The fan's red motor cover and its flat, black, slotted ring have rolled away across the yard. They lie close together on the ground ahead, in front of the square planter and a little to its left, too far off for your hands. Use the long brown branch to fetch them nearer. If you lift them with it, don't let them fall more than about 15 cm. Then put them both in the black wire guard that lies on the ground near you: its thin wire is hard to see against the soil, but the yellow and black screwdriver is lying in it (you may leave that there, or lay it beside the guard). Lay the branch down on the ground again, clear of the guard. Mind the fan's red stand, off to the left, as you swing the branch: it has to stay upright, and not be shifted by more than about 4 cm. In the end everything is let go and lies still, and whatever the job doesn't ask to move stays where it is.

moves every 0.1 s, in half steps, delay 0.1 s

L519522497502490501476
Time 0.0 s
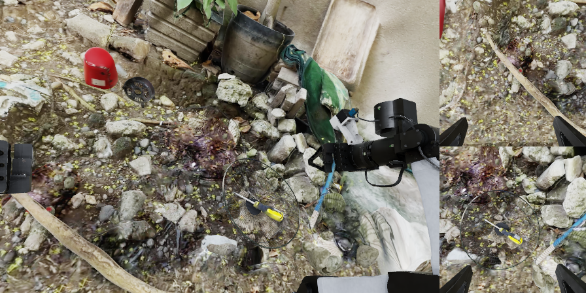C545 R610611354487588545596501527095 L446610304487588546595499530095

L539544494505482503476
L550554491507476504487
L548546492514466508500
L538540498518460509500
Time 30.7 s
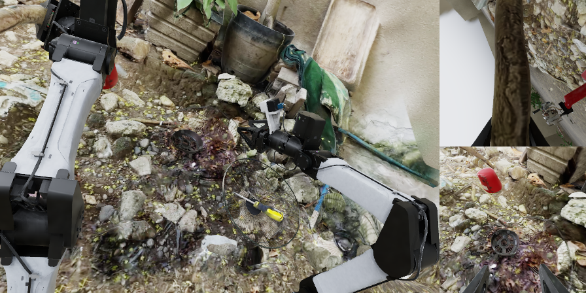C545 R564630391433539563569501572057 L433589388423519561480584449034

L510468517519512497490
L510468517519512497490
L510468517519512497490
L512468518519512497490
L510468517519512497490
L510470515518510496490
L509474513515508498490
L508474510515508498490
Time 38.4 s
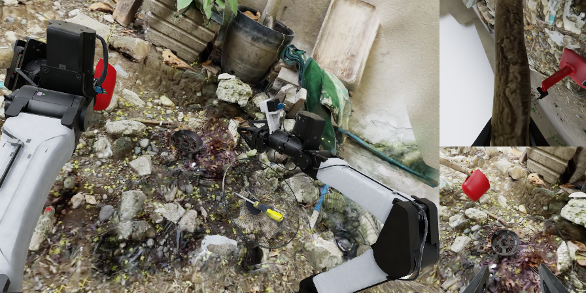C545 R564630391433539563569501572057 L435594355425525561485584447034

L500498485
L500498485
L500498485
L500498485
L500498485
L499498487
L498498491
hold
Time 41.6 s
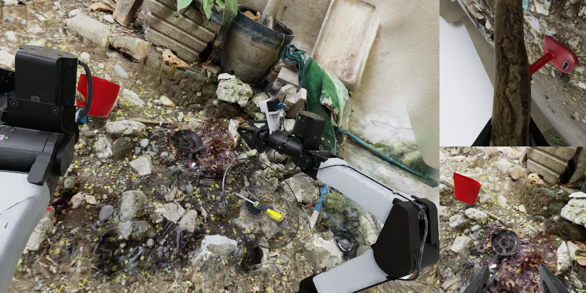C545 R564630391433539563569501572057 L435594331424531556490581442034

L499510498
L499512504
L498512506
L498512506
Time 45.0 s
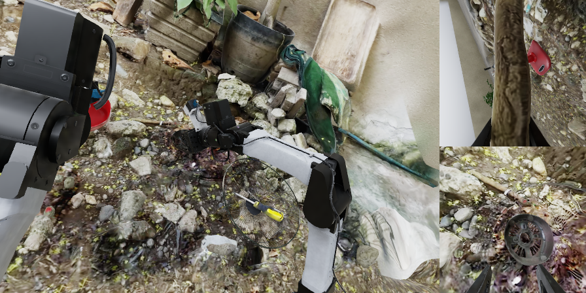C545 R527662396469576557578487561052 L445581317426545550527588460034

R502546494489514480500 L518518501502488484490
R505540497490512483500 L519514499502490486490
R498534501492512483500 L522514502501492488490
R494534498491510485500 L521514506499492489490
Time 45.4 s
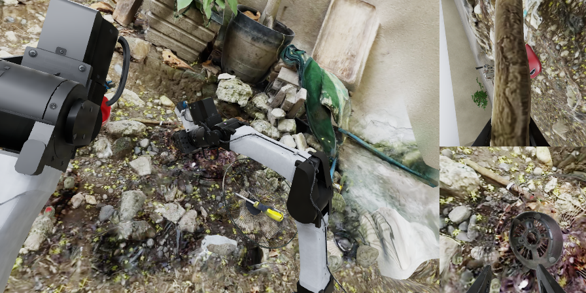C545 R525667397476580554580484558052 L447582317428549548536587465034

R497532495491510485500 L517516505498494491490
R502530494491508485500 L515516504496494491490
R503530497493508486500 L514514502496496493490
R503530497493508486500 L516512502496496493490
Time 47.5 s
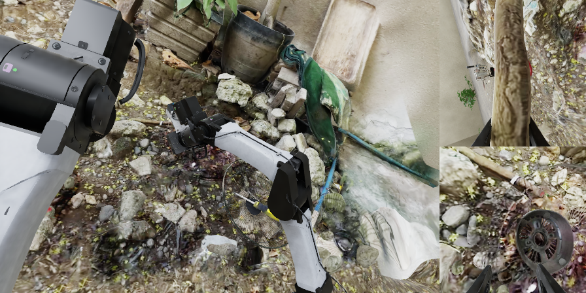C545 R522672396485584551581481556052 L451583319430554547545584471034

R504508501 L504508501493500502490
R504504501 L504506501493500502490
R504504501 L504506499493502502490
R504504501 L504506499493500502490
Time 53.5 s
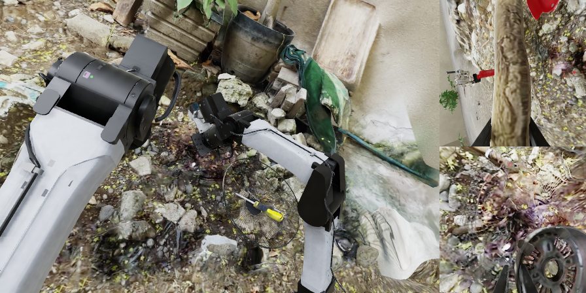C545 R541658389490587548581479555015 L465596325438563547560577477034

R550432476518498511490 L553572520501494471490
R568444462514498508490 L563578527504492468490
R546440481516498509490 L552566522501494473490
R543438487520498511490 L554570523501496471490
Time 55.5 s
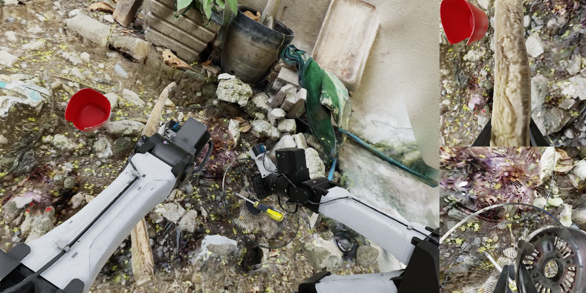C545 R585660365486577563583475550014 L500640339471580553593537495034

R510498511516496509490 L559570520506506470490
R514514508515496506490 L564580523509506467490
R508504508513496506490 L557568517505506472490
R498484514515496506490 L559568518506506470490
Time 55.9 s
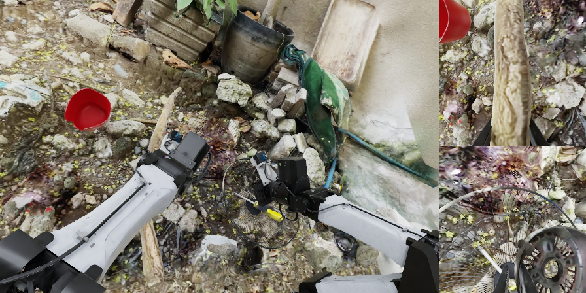C545 R588666364485576563583475550014 L505651341479581555596528496034

R491470516514496508490 L563566521508506469490
R492472514513496506490 L568574524511506466490
R495476509509498505490 L559560520508508471490
R496478507507498504490 L559564518508508471490
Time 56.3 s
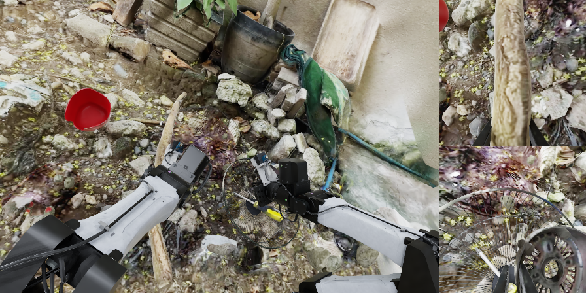C545 R587665366484574565583474550014 L512661344486581558598518498034

R497480505507498504490 L559564520508508469490
R497480505507498504490 L558566522510508470490
R497480505507498504490 L552570516507510473490
R497480505507498504490 L543564511506510477490
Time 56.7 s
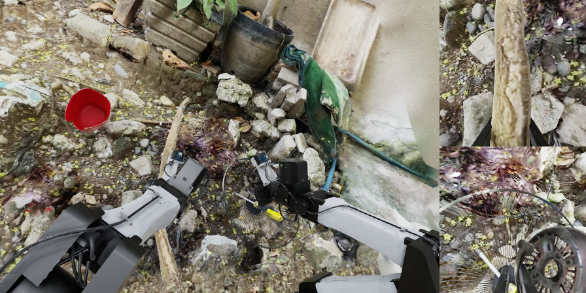C545 R587665366484574565583475550014 L517671346493580560600509499034

R497480505507498504490 L535554507508510479490
R498480506508498502490 L531532508507510481490
R499482504506498502490 L529526508507510483490
R499488504 L527522507506512485490
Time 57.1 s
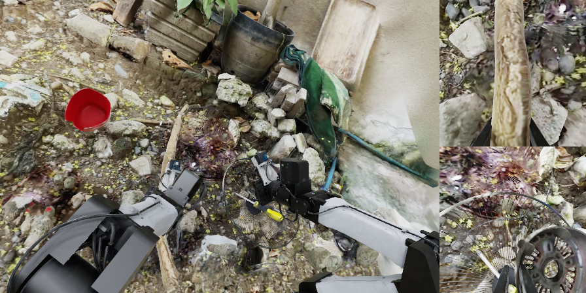C545 R587663366482572567583474550014 L518679346496579561600505500034

R499492502 L523524506505512489490
R499494502 L521526499501512490490
R499494502 L518526496500512492490
R499494502 L518526496500512492490
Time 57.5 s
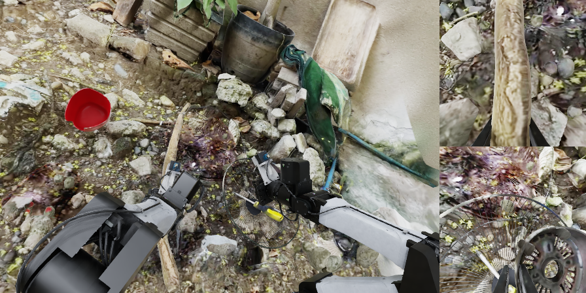C545 R587663366482572567583474550014 L519681347498578562600503500034

R499494502 L518526496500512492490
R499494502 L518526496500512492490
R499494502 L516524496500512494490
R499494502 L516522496500510494490
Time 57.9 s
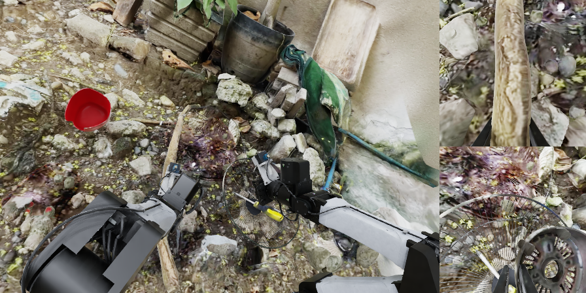C545 R587663366482572567582474550014 L519683347499578563600502499034

R499494502 L514520495500510494490
R499494502 L514520495500510494490
R499496502 L514520495498510493490
L514520495498510493490
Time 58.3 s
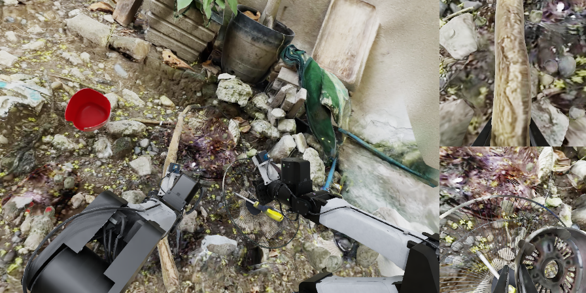C545 R587663367482572567583474550014 L519683347499578563600502499034

L514520493498510493490
L514520493498510493490
L514520495498510493490
L514520495498510493490
L514520493498510493490
L514520493498510493490
L514520495498510493490
L514520493498510493490
R499518502 L514520495498510493490
R499540502 L514520495498510493490
R499562502 L514520495498510493490
R501584496 L514520493498510493490
R502576494 L514520493498510493490
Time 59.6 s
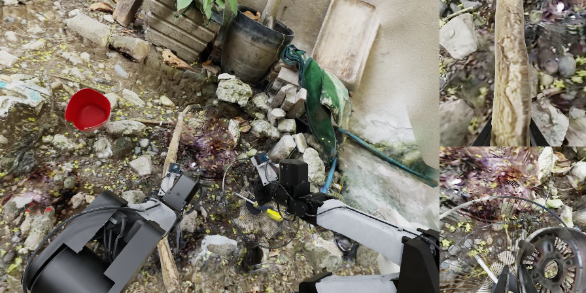C545 R587669367482572567583474550014 L520683347499578563600502499034

R501558498 L512518495497510495490
R498540501 L512520493497510495514
R500538500 L510520492497510495500
R501542496 L510508492497510495524
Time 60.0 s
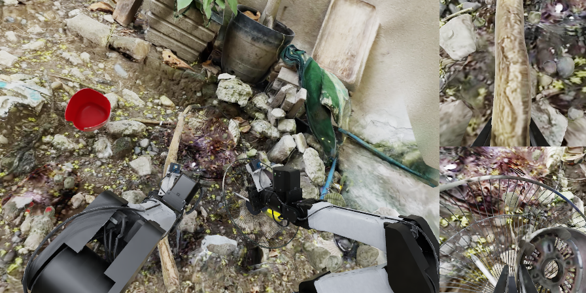C545 R587674368482571568583474550014 L521681350502574567600499499046

R502544492 L501516473487510503512
R503538490 L491502464480510505506
R503530490 L485480465478510506500
R503524490498500499521 L480456468478510506500
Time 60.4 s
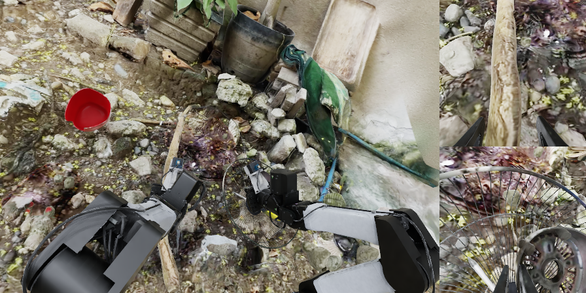C545 R586677368481570569583474549014 L522676353503571571600496499058

R503524488496500499521 L476448465475510508500
R506528487494500498518 L452466462475510510488
R506530485493500496500 L430490459472508513488
R507532483491500495500 L438522452469510515494
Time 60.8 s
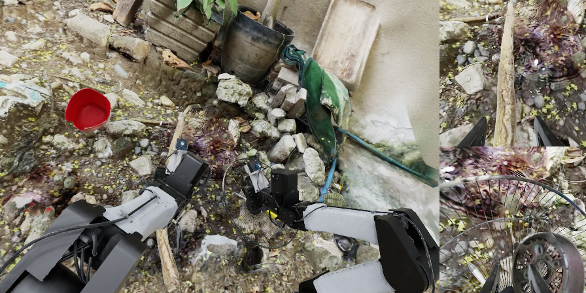C545 R586676369481568570583474549034 L519659356503566575600494501047

R507520481491500495500 L433534455472512513500
R508508479491500495500 L431536457476512512500
R508496477491500495500 L416534459478512511500
R507494481493500496500 L435540458479512509500
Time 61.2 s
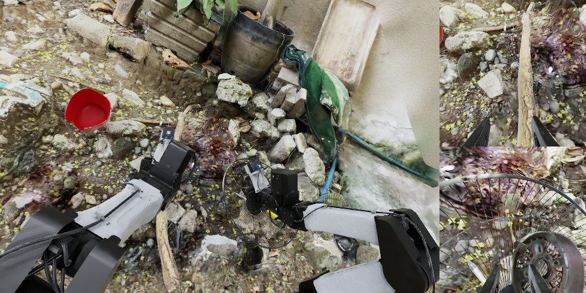C545 R587675368481569570583474549034 L507655357498565576600496506046

R506484485492500498500 L442538462481514507500
R506480485492500498500 L443536464484516506500
R506472485493500496500 L430534467486514507500
R506482485493500496500 L445536467484514506500
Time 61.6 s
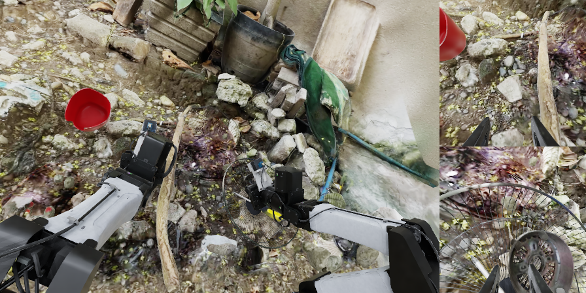C545 R587669368481568570583474549034 L495652358495561579600498508046

R507476483491500495500 L448532470486514505500
R510472480489500495500 L450534470486516505500
R510454480491500495500 L439534471488514505500
R509466482491500495500 L450538470486514505500
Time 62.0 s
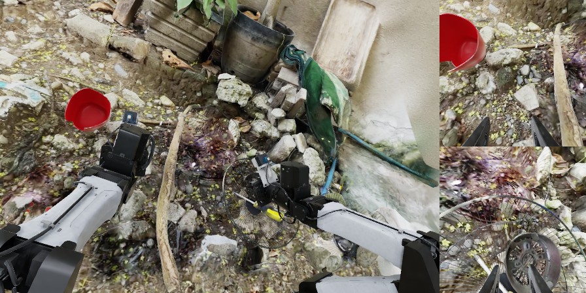C545 R587661367480568571583473549034 L483648360491556582599498512046

R516472479489500495500 L454536471487516503500
R523480477485500496500 L455534474487516503500
R525468478485500496500 L445530475489516501500
R515474481488500497500 L460536473487516501500
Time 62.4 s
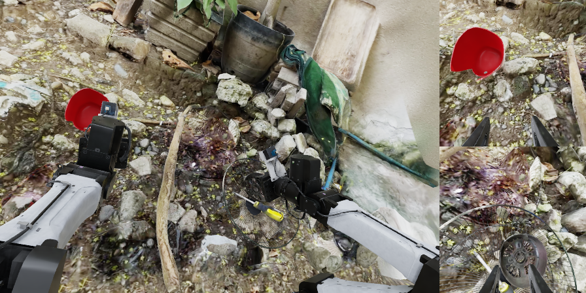C545 R590653367481569570584474548034 L471645362487551585599499515046

R527478484486500498536 L463538478487516501500
R544486483480500499537 L463538482487518501500
R556480486480500499520 L454538486487516501500
R559474487479498501500 L448542494487516501500
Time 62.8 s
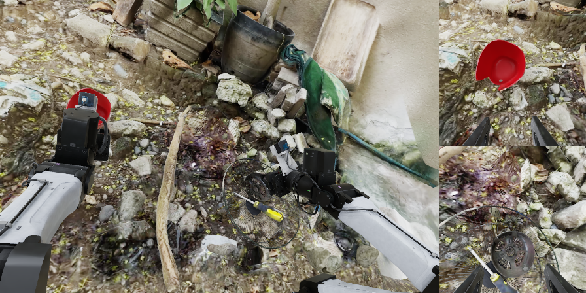C545 R597646368483570569586475546070 L460641363484547587598500518046

R562480485476496504500 L457546505488518499500
R570488486474496505500 L467550514486520498500
R544502481474494503500 L488558507482520497500
R538510481472490505500 L491564510480520497500
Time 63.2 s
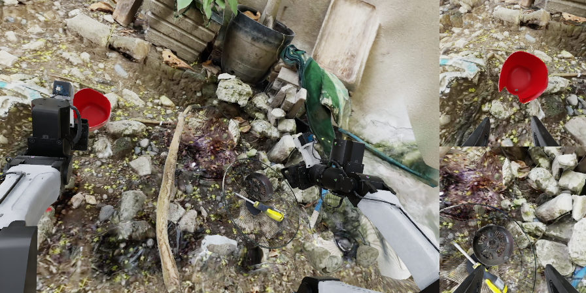C545 R610638369486573567588478542070 L449640366482542589598500520046

R542510482469490506500 L492568514480520497500
R561502487471494509500 L483572524480520497500
R543504487476494506500 L489574511479518494500
R536506483475492508500 L491574512477518494500
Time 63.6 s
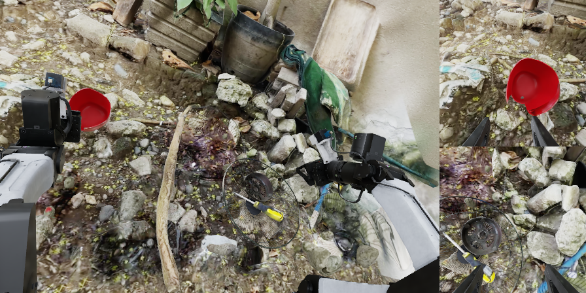C545 R621634370486577562589483542070 L444641372482541589598501520046

R540506482472492511500 L491572516477518494500
R555500488472494511500 L487574524477520494500
R541504486475496510500 L495582511475518493500
R524508481474492512500 L508588494473518493500
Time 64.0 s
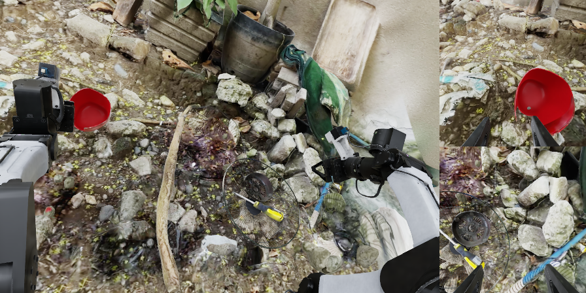C545 R632630372485581557590487542070 L438640379482539590598501520046

R518512480476492512500 L519584482473518493500
R517512484478494513500 L524578480473520493500
R517514484478496513500 L524576480473518493500
R507516483480494513500 L522576479473518493500
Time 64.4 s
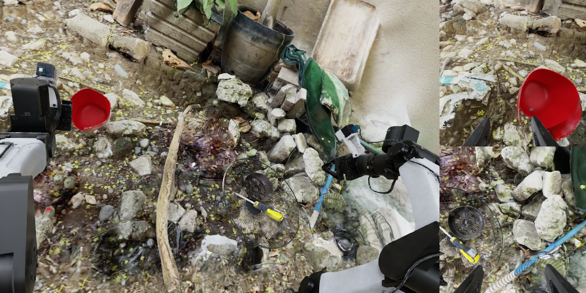C545 R638628371484583553590490543070 L438641379482540590598501519046

R502516486482494512500 L522576481473518493500
R500518485482496512500 L522576481473518493500
R499516487482496512500 L522576479473518493500
R501516488484498512500 L522580479473518493500
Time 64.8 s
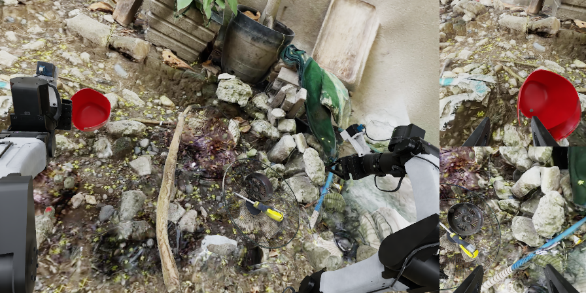C545 R640627371483585550589492544070 L438640379482539590598501519046

R501516488484498512500 L523582477473518493500
R495518486485496510500 L523582477473516493500
R490520489487496511500 L521582477473516493500
R487522488487496511500 L521582477473516493500
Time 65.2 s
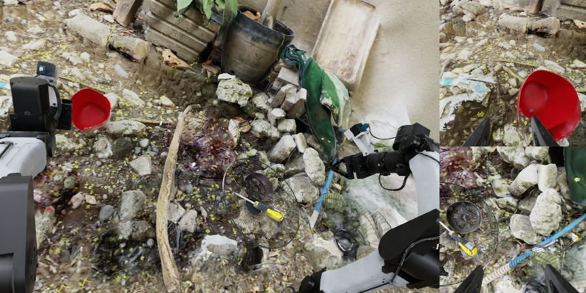C545 R643626371482585549590493544070 L438640379482539590598501519046

R485522488487498511500 L523582477473516493500
R486522490489498511500 L523582477473516493500
R486522490489498511500 L523582477473516493500
R486522490489498511500 L521582477473516493500
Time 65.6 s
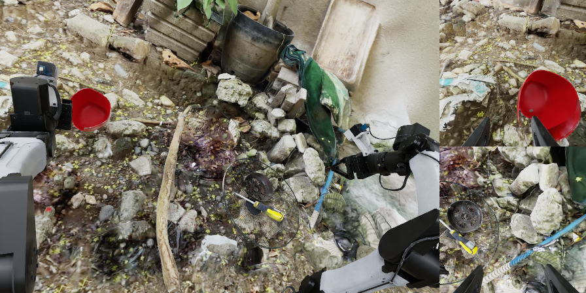C545 R642627371482585549589494544070 L438640379482539590598501519046

R488522491489498510500 L521582477473516493500
R488522491489498510500 L520580478473516491500
R488522491489498510500 L518578478473514491500
R488522491489498510500 L518576478473514491500
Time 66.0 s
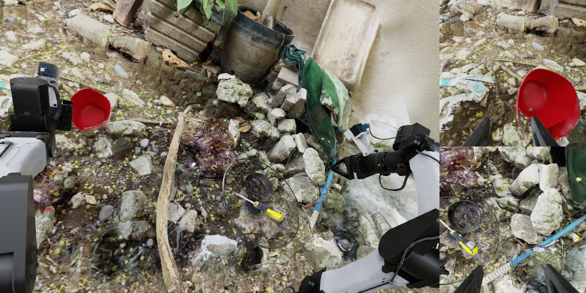C545 R642627371482585549589494544070 L439641379484540590599502517046

R488522491489498510500 L518572478475512491500
R488520493489498510500 L518570478475512491500
R491518494492498508500 L516568477477512492500
R493510494495498505500 L516568477477512492500
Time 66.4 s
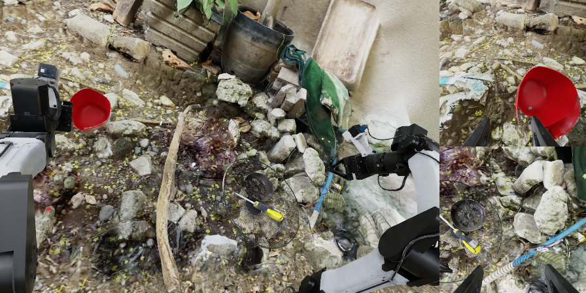C545 R641629370479586546589498545070 L439642379484541590599502516046

R495504497 L516568477477512492500
R495504497 L516568477477512492500
R497504497 L518568478477512492500
R497504497 L516566479477510492500
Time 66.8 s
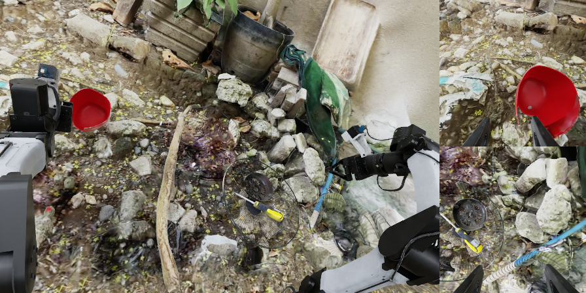C545 R641629370478587545589499545070 L439643379486542590599501515046

R497504497 L515556483481508495500
R497504497 L512542485485506496500
R497504497 L510536486486506496500
R497504497 L510534486487504494500
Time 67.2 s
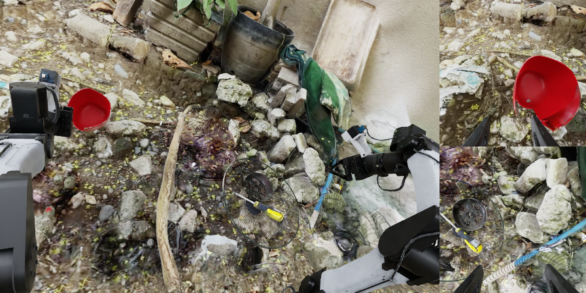C545 R641629370478587545589499545070 L440646378488545588599501513046

R497504497 L509532488489504495500
R499502498 L509532488489504495500
R498502499 L509532488489504495500
L509532488489504495500
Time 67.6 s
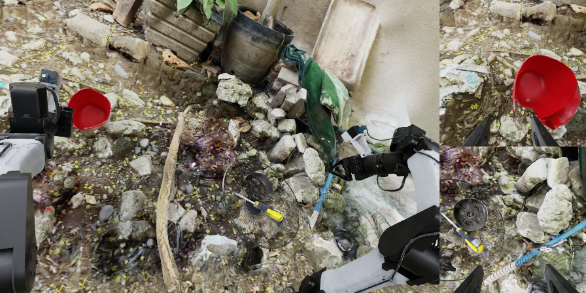C545 R641629370478587545589499546070 L440646378488545588599501513046

L509532488489504495500
L507532488489504495500
L507530489488502497500
L505522491492502498500
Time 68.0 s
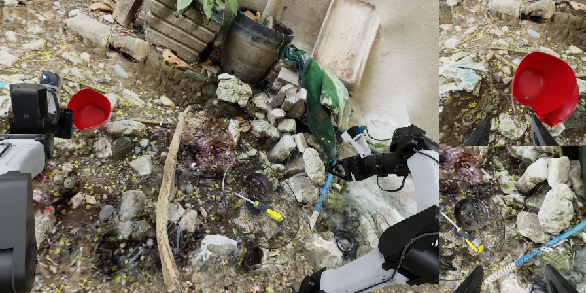C545 R641629370478587544589500546070 L440648377490548587599500512046

L503516495494502498500
L503512495
L503510497
L503510497
L501510496
L501510496
L501510496
L501510496
L501510496
L501510496
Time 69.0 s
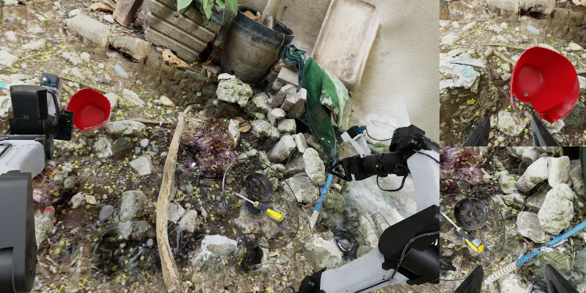C545 R641629370478587544589500546070 L441649377490549587599500511046

L503508497
L502504499
hold
hold
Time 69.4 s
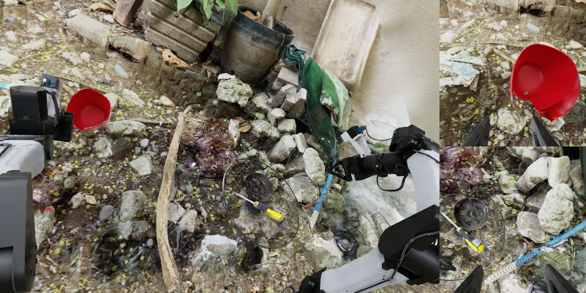C545 R641629370478587544589500546070 L441650376490550586599500511046

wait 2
L498512522504500501500
L495524542510498501500
L492530562516498502500
L492514570522496504500
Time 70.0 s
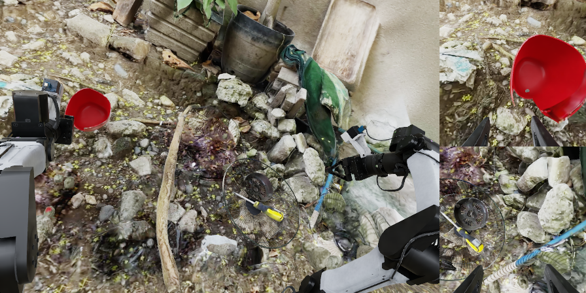C545 R641629370478587544589500546070 L440659378491553585599499511046

L491480564526496505500
L494458561528496505500
L497454557526496505500
L498460553522496504500
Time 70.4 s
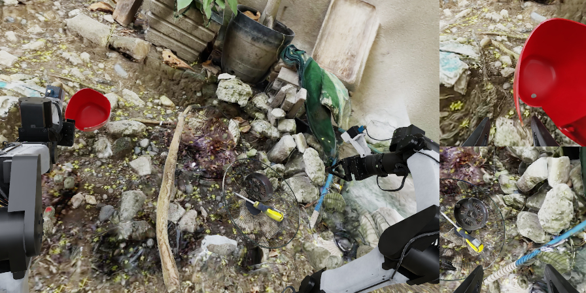C545 R641629370478587544589500546070 L438662385490548587599500512046

L502470540518496503500
L503474534514496502500
L501474533513498499500
L501472535513498499500
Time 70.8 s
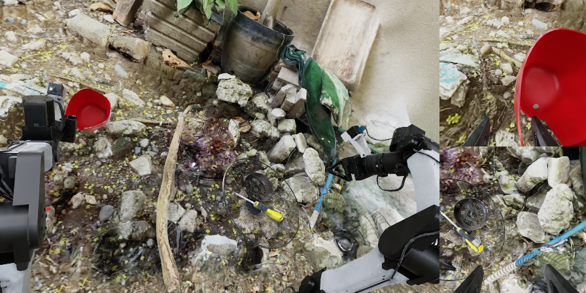C545 R641629370478587544589500546070 L438664388489546588599500512046

L503474534513498499500
L504478532510498501500
L504480532510498501500
L505476528510498501500
